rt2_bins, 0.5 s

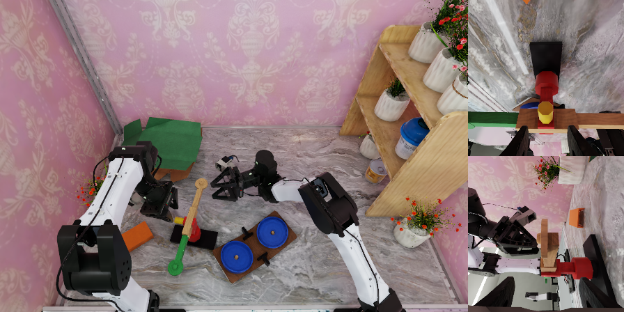R 358 132 118, -37 93 0, 0 0 -100, 68. L 260 252 152, -10 -33 -94, 98 -21 -3, 41. Camera -117 69 891, 62 0 -78, 0 -100 0

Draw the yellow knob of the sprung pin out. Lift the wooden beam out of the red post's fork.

0 123 147 129 127 128 131 66 124 124 109 128 128 133 140
